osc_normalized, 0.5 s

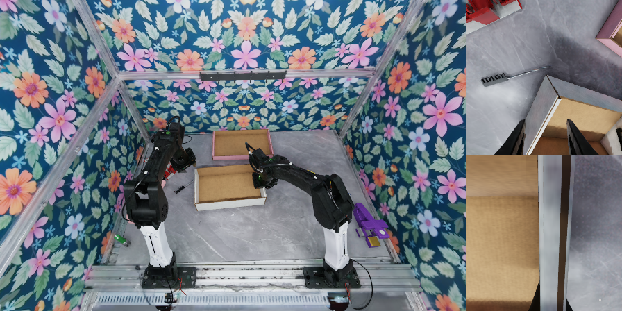R 378 -69 51, 23 5 -97, 12 -99 -2, 10. L 414 262 142, 16 -16 -97, 48 -85 22, 42. Camera -107 50 910, 61 1 -79, 0 -100 -2

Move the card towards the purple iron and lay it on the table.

[0.000, 0.002, -0.002, -0.004, 0.003, 0.002, 1.00, 0.043, 0.128, 0.013, 0.006, -0.008, 0.004, 0.12]
